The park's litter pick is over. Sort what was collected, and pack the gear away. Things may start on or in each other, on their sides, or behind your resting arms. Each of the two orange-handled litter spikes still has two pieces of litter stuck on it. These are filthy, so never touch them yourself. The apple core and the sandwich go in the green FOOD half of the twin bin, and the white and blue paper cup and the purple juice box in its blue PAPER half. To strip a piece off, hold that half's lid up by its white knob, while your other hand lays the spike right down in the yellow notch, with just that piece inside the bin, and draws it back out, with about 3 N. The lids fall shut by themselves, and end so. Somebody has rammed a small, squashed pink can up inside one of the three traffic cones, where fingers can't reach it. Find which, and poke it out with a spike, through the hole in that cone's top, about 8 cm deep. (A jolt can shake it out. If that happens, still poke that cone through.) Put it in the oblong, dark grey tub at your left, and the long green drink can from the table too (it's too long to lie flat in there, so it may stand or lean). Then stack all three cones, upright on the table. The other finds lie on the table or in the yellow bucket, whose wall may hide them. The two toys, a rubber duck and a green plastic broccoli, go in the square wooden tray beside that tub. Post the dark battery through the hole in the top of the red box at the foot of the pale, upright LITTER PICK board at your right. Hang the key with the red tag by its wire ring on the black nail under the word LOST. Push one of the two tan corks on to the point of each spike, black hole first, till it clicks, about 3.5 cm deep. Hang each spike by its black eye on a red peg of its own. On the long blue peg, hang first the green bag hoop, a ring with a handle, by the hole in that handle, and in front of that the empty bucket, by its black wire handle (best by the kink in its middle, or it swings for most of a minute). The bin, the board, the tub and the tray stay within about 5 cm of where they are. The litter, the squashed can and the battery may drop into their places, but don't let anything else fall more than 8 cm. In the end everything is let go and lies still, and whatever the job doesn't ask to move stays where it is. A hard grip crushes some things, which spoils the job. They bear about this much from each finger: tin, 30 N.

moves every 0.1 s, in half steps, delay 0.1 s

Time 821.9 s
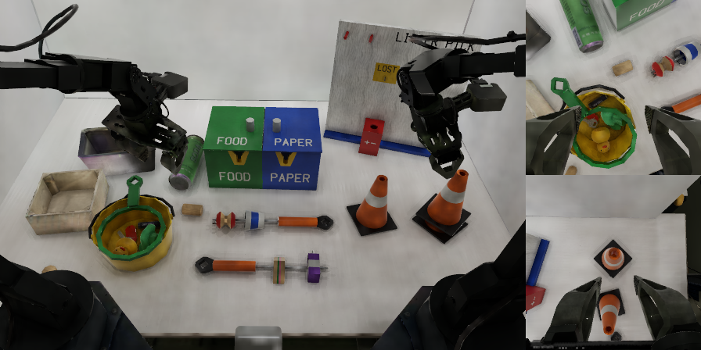C544 R583626388545589499502498400048 L451626386506598518410497543066

R431500507494470503500 L428496490497470500500
R428502504493470504500 L428496490497470500500
R424504502491468503500 L425496490496468499500
R429504502491472503500 L432496491499472499500
R424508502491470503495 L431496490499470499500
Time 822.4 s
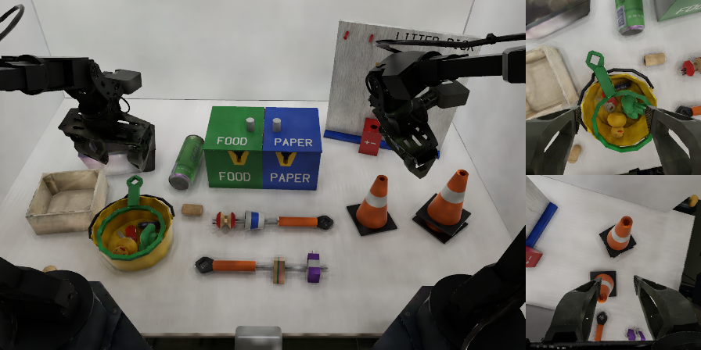C544 R568627388543590505528492404048 L433624385502598518402499518066

R419508504490466501495 L428494490499468499500
R428508504493470501494 L436498490496470499500
R424510502493470501500 L435498491496470499500
R418510502490470501500 L431496492497470497500
R424508502491472503500 L435494497499472499500
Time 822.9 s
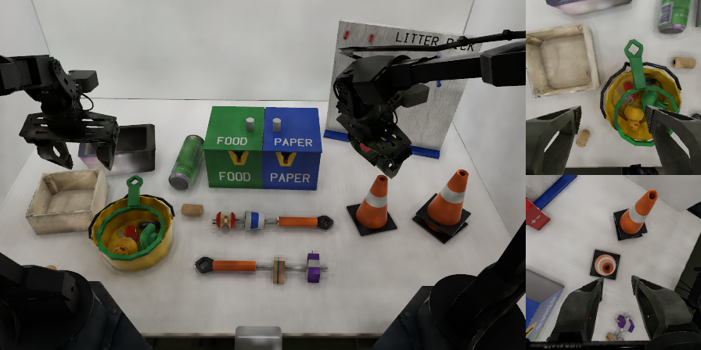C544 R555628387541591509547488412041 L421623383499599517400499499066

R419508501493470501500 L432494500499472499500
R415508502493470501500 L431494498499470499500
R415510499493470501500 L432494500499472499500
R412510499491470503500 L431494498497472497500
R411510498491470503500 L429492500497472497500
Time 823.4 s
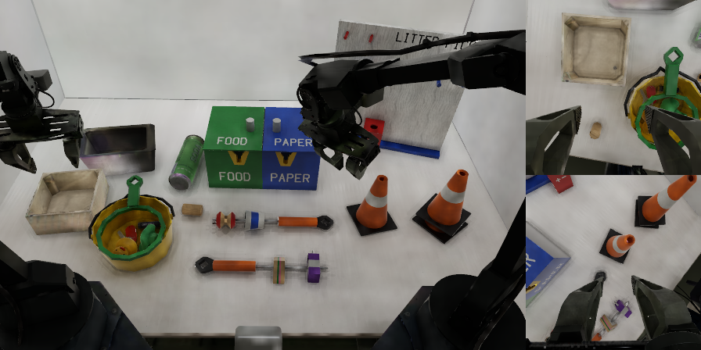C544 R540629386537592513565484426041 L406622382497599515403500477066

R407510499493470501500 L425492498499470499500
R404510497494472503500 L422492498500470497500
R401510497493472504500 L424492499500472497500
R404508497493472504500 L419492498500472497500
R428506498496480504500 L445494501500480500500
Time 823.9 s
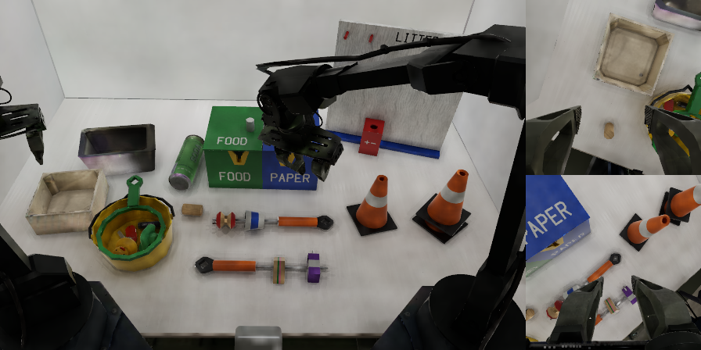C544 R522631386533593515580481443041 L390621381496599513410502457066

R429506497497480503500 L470496504500490500500
R419508495496478504500 L491496506
R405508495496474504500 L497498506
R425504495496482504500 L496498504
R425504495497482506500 L496498504
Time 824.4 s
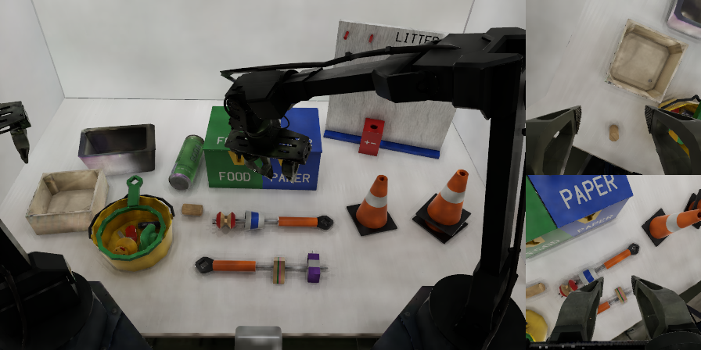C544 R508633385529594517588481457041 L385620380495599513413502451066

R419506495497480506500 L497498503
R405506495499476507500 L497498503
R425504492497482506500
R425504492499484507500
R418504497499482507500
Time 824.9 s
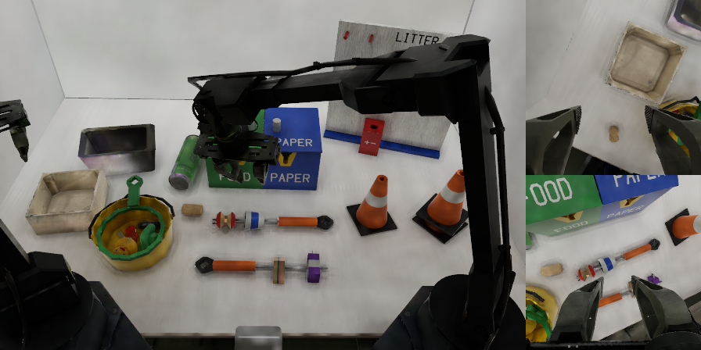C544 R494634385524595519594483470041 L385620381495599513413502451066

R404506494499478507500
R424502491499482507500
R422502490500484508500
R417502492499482510500
R404502491500478511500
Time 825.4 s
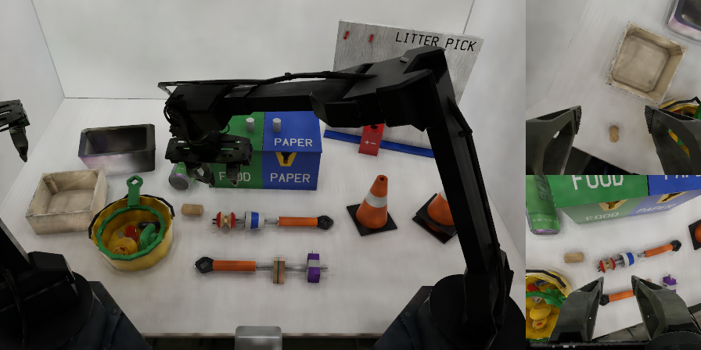C544 R480636385518596520597486482041 L385620381495599513413502451066

R425500490500484508500
R422500490501484510500
R415500491500482511500
R402500489500480514500
R425498490500484511500
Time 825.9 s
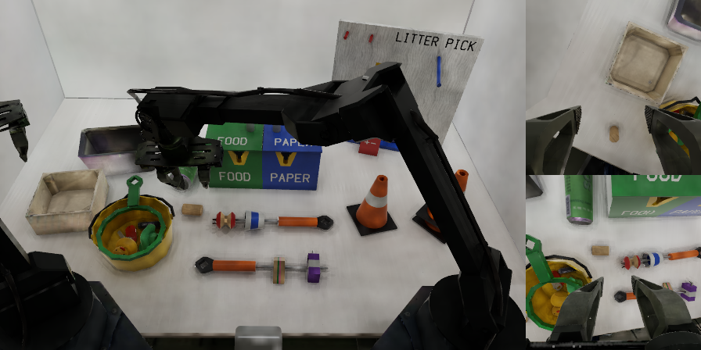C544 R466638385510597522599491494041 L385620381495599513413502451066

R422496487500484511500
R414496490501482513500
R407498488503482514500
R422494487503486514500
R434492487501486513500
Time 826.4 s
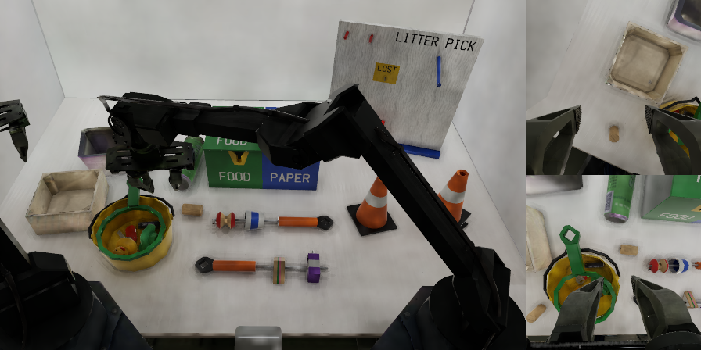C544 R451640384501597523600497506041 L385620381495599513413502451066

R439492490503488511500
R442490490503488511500
R446488488503490511500
R453488487501490510500
R460486488501492510500
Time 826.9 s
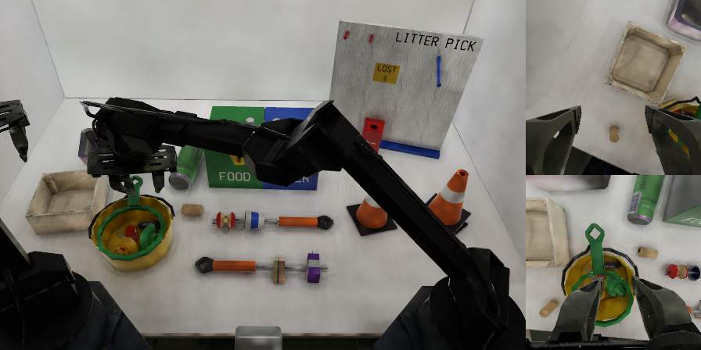C544 R443641384495597524599502512041 L385620381495599513413502451066

R463486488501494510500
R465486487503494509500
R468486487501494507500
R468484487501494507500
R469486488501494507500
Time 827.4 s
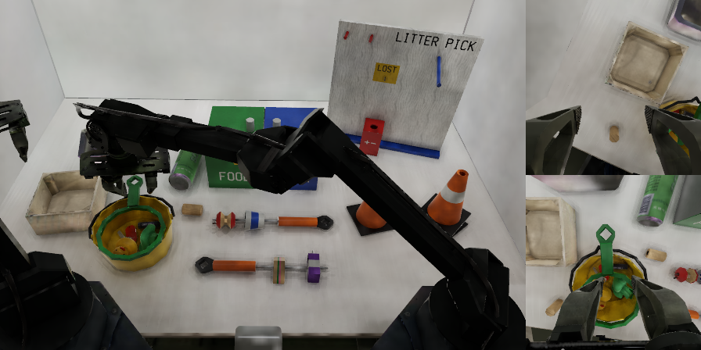C544 R439641384492597524599504515041 L385620381495599513413502451066

R472484488501494507500
R477484489501494507500
R479484487501496507500
R482484487501496507500
R483484486
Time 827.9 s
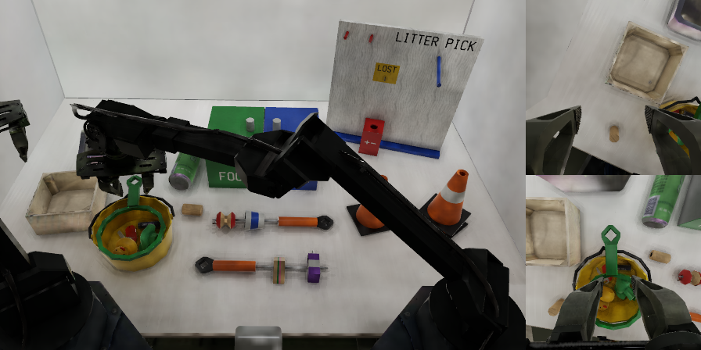C544 R437642384491596525598505516041 L385620381495599513413502451066

R485482487
R486482489
R490484493
R496484501
R497486503
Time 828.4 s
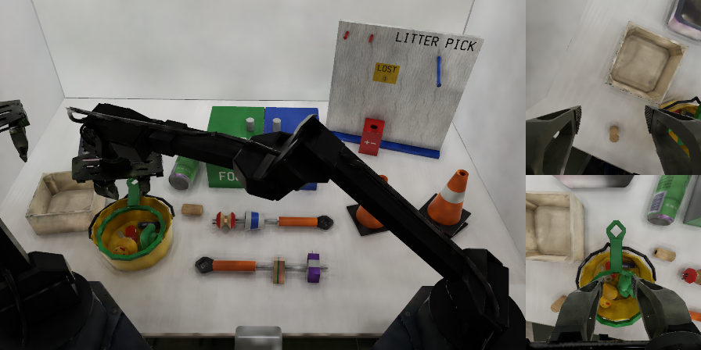C544 R436642382489596524598507518041 L385620381495599513413502451066

R497488503
R499494501
R500494503
R500494500
R500496503
hold
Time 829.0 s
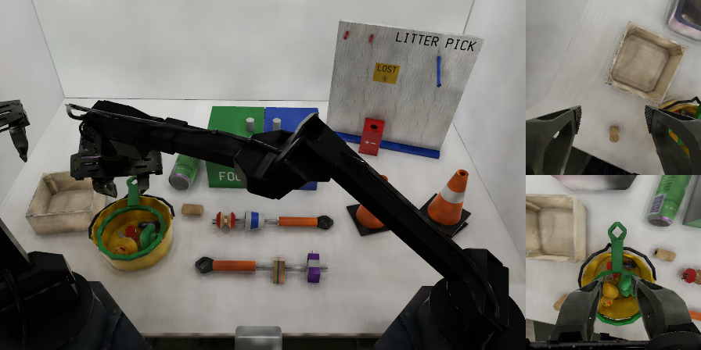C544 R435640382488596525598508518041 L385620381495599513413502451066

hold
hold
R499520513
R497536520
R496552524
R501564524
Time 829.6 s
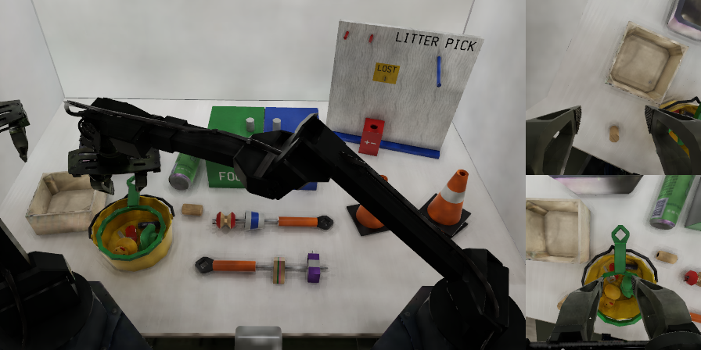C544 R434640383486596525598509519041 L385620381495599513413502451066

R503552517
R504548513
R503548506
R503548506
R504544507
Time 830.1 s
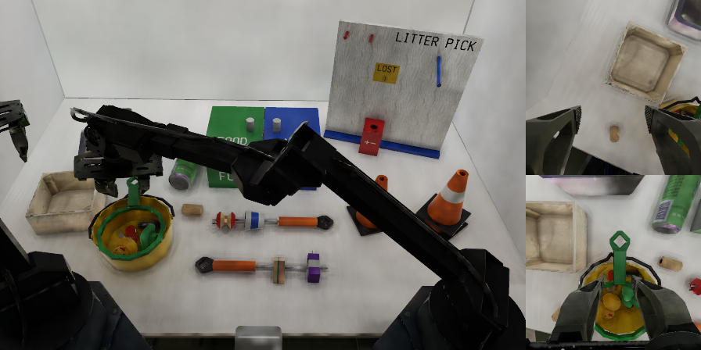C544 R433646386486596525598509518041 L385620381495599513413502451066

R504540504
R506538506
R504540507
R504542507
R507542507
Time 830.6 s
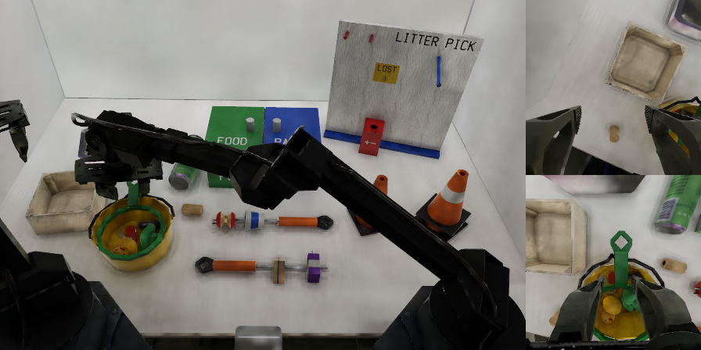C544 R433648387486596525598509519041 L385620381495599513413502451066

R507538504
R508534506
R507530504
R508530503
R507528504
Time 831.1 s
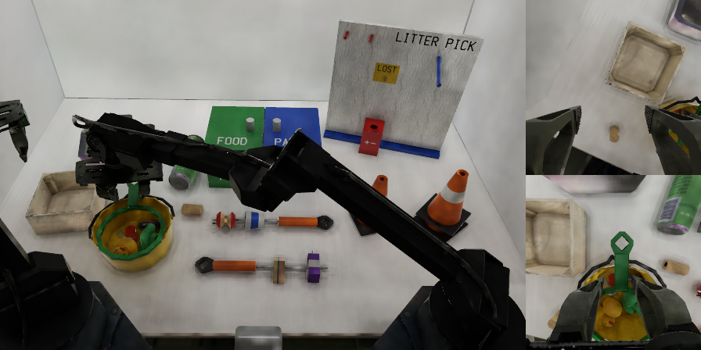C544 R433649387486596525598509519041 L385620381495599513413502451066

R507524501497500497460
R504516501497500497460
R501506501499500499474
R501506499499500499478
R503506500499500499478
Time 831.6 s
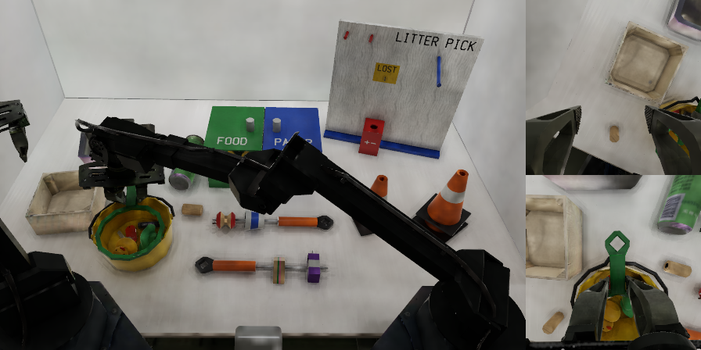C544 R433652388487596524598508518022 L385620381495599513413502451066

R503506497499500499478
R503506497
R503506500
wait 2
R504506499
R504506501
R504506501
R503504500
R506460503
R510416507
R517390523503494511490
R520378534504490524490
R529366550508490537490
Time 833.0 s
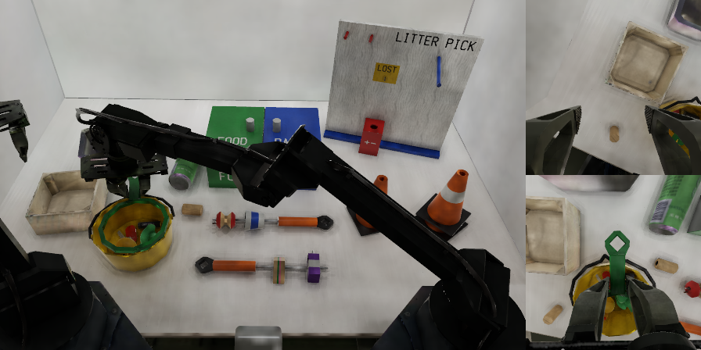C544 R437643389485596522597510522022 L385620381495599513413502451066

R541364558511492543490
R545372560517496545490
R546376555521498547490
R552388547524498544490
R559398543525500543490
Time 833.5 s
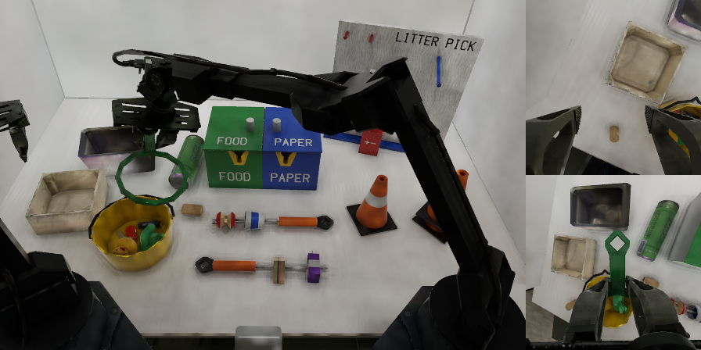C544 R448622402457585531589535529022 L385620381495599513413502451066

R566414536524504536490
R569428530521508530490
R573446523517510523490
R576460517515510518490
R579464518515512516490
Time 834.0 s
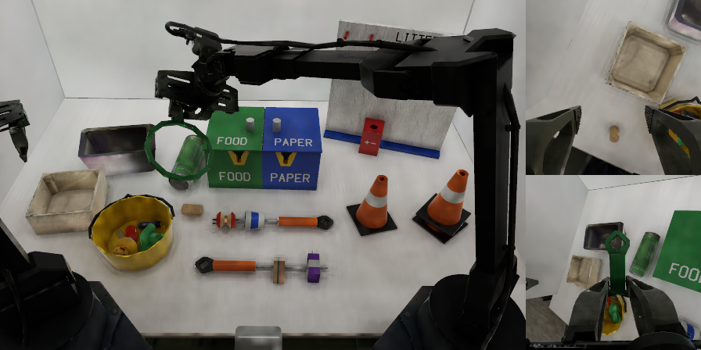C544 R462612409445571543583546530022 L385620381495599513413502451066

R582472515515512513490
R583476510515512510490
R583482510515512510490
R583484510517510509490
R583486510517512506490
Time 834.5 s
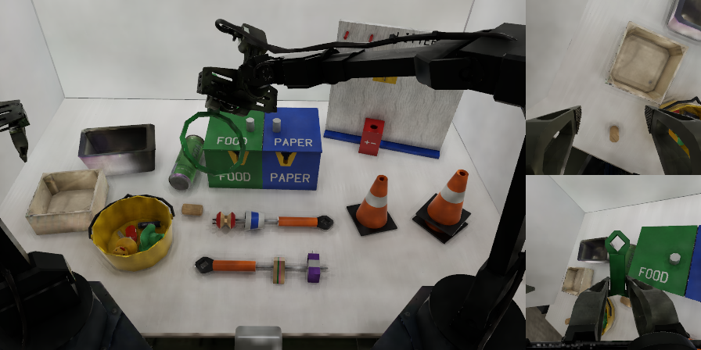C544 R479610412444562555582549528022 L385620381495599513413502451066

R586488510518512504490
R585490509520512503490
R586492510520512503490
R586492510520514503490
R562494506516508502490
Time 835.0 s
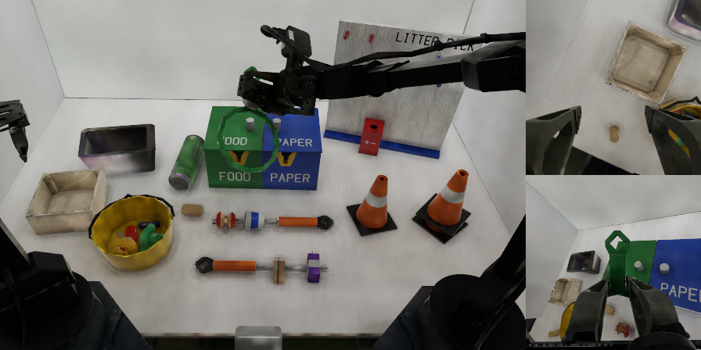C544 R500609415450552569585546527022 L385620381495599513413502451066

R562496506514508500490
R569494508517510500490
R579494509520514500490
R586496510520518500490
R588498509518520502490
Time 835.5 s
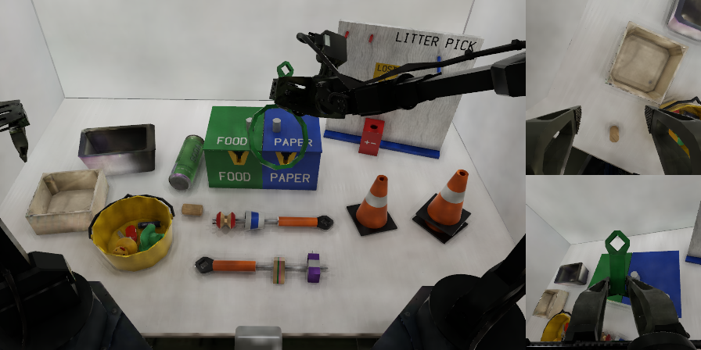C544 R515609417457543580587542525022 L385620381495599513413502451066

R585498509517520503490
R586500508517520500490
R586504502516520499490
R586504499516522499490
R588506498517522497490
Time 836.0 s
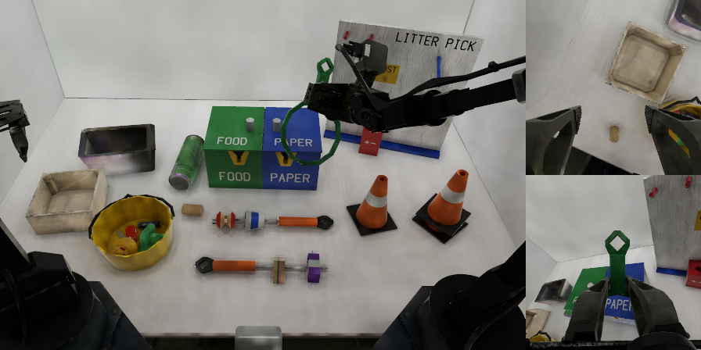C544 R531609419469533589590540517022 L385620381495599513413502451066

R588508495518524493490
R574508492516520493490
R574514486514520492490
R578516485517522489490
R569520485514520489490
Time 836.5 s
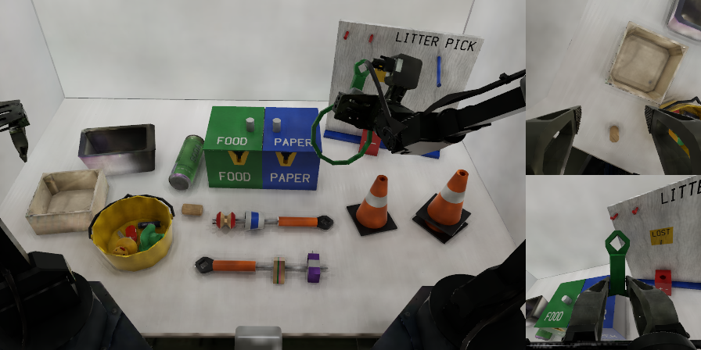C544 R548610418485522596594533507022 L385620381495599513413502451066

R572526482511522486490
R577528478511524483490
R567528476509520486490
R569528476509522483490
R574530475507524479490
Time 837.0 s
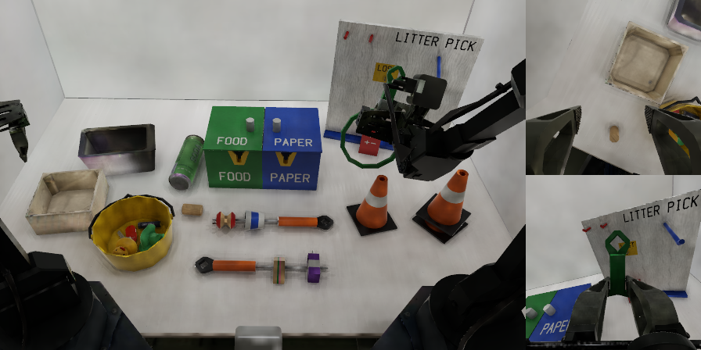C544 R563612415503511599597523495022 L385620381495599513413502451066

R562526478504520482490
R555526479503518483490
R550528479502518484490
R547524479502516484490
R540522480500514489490
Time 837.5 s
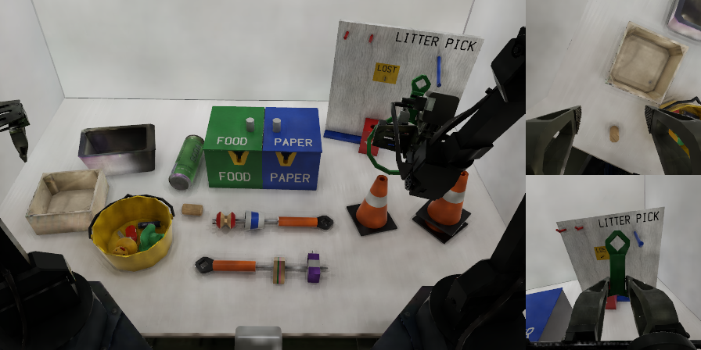C544 R575615412518504598598511481022 L385620381495599513413502451066

R527520485499510493490
R521520490497506494490
R520518494496506493490
R518516496496506493490
R516514499499504496490
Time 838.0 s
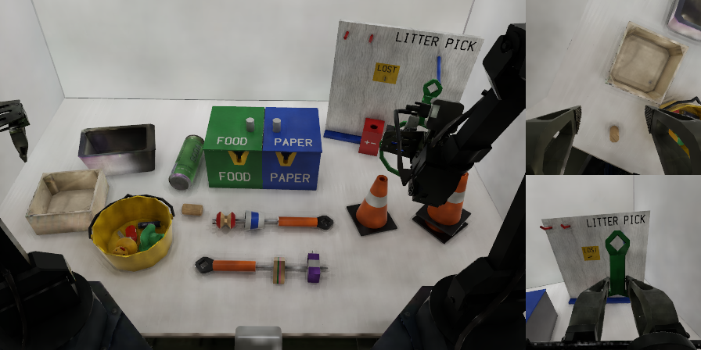C544 R580617411525502597597505475022 L385620381495599513413502451066

R514512500499504496490
R514512503
R511510503499504496490
R511510503
R506508503
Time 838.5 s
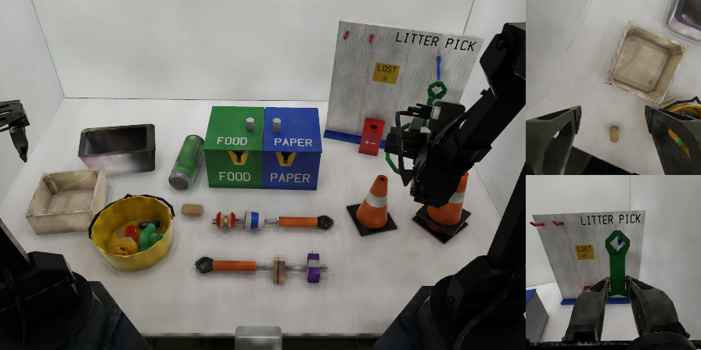C544 R583618412528501596596502472022 L385620381495599513413502451066

R506508500
R501506499
R500508497
R500506497
R500506497
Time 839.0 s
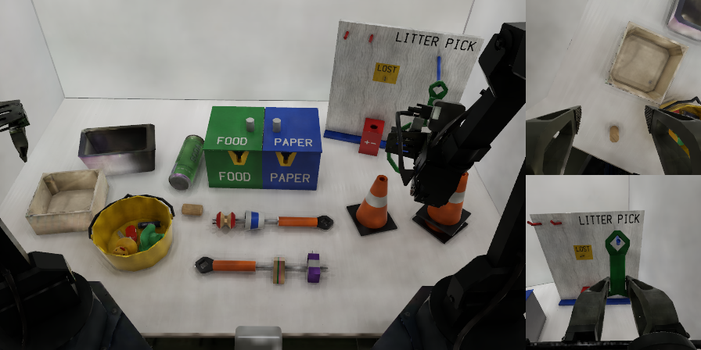C544 R584618412528501596596502472022 L385620381495599513413502451066

hold
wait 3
R503502503
R506502506
R506502509
R506502511497500500490
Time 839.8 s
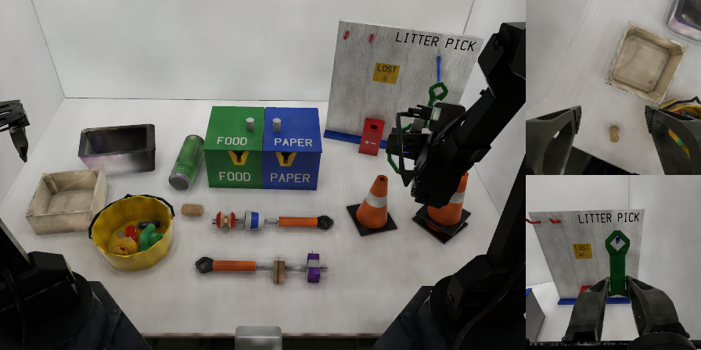C544 R585619412528501596596501472022 L385620381495599513413502451066

R506500514
R507498516497500503490
R504496510
R501494507
R499488507
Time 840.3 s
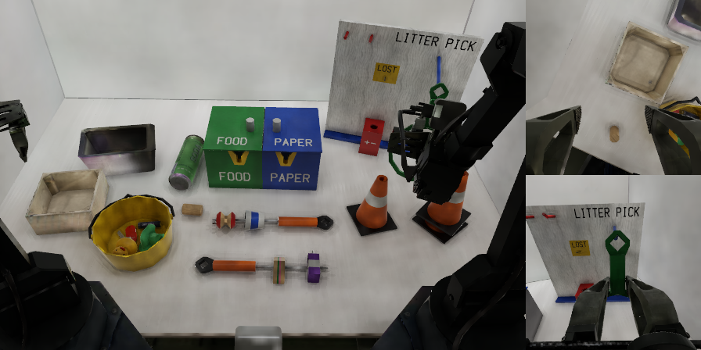C544 R586620414528505596596501472022 L385620381495599513413502451066

R499488507
R500500500500500500490
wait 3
R499498496
R497498491
R497500489
R497500489
R496498493
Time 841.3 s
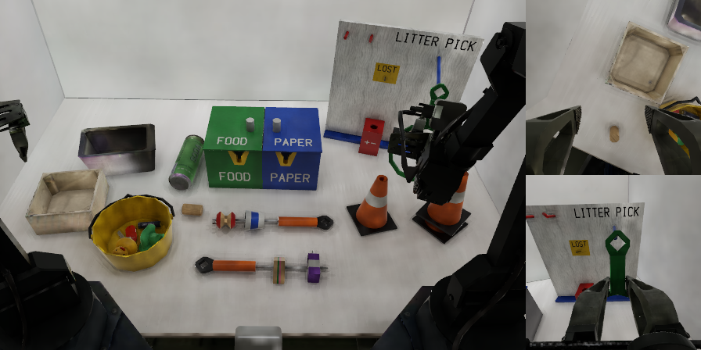C544 R586621413528505596596501472022 L385620381495599513413502451066

R497498494
R497498494
R496498496
R496500496
R497500497
R497500497
hold
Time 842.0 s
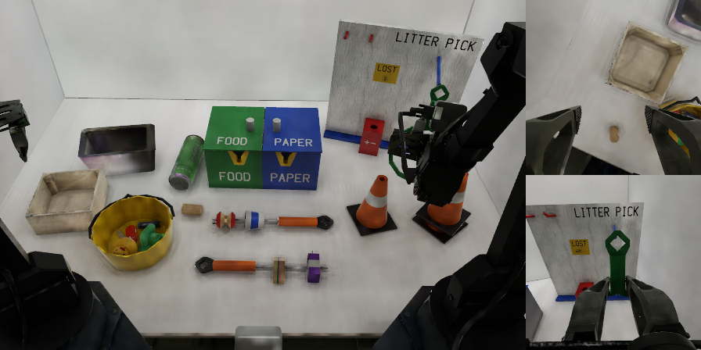C544 R586621413528505596596501471022 L385620381495599513413502451066

hold
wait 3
R500496506
R503496509
R503496511499498501490
R503492514
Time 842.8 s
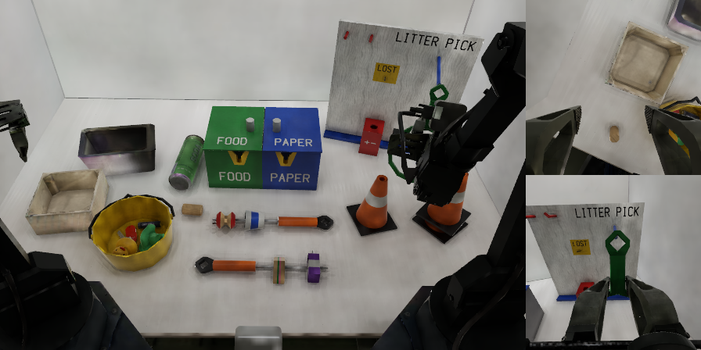C544 R585621413527506596596501472022 L385620381495599513413502451066

R506490514
R507492516
R507490518500500500490
R508490517
R507492513
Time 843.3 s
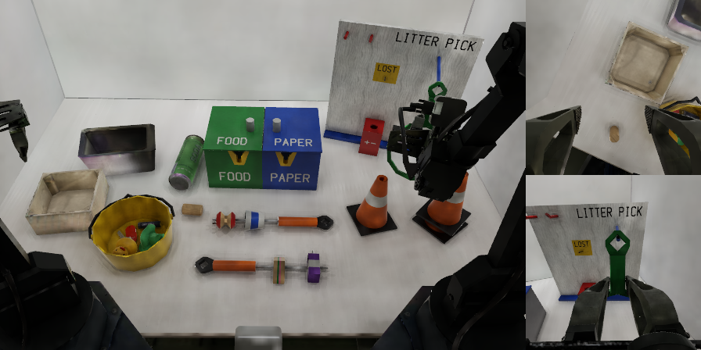C544 R585620414526507596596502474022 L385620381495599513413502451066

R507492510
R506494509
R506496509
R506494509
R506496506
